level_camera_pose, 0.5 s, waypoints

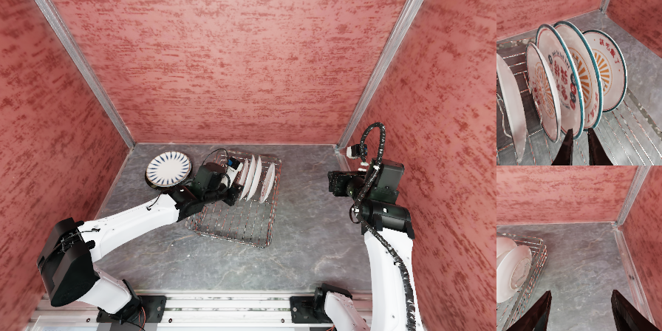R 294 504 378, 1 53 85, 100 0 -1, 59. L -29 612 402, 57 59 57, 77 -14 -63, 16. Camera 799, 1 77 63, 100 -1 0
R574626345501553585600500499059 L493653351557559557577486437016

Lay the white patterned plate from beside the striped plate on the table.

R574626345501553585600500499060 L499657356558559557576486437016
